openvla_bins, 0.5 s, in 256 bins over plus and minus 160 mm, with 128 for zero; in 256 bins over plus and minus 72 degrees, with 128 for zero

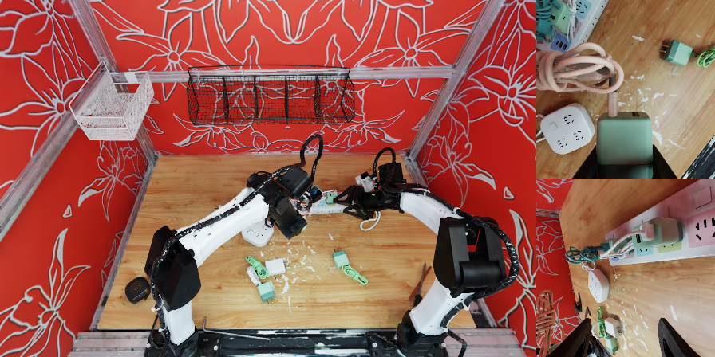R 246 90 913, -69 19 70, 65 58 48, 62. L 72 141 797, 29 46 84, 57 62 -54, 41. Camera 880, -1 -65 -76

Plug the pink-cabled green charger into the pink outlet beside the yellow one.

109 143 105 193 112 95 167 124 117 129 127 130 131 0
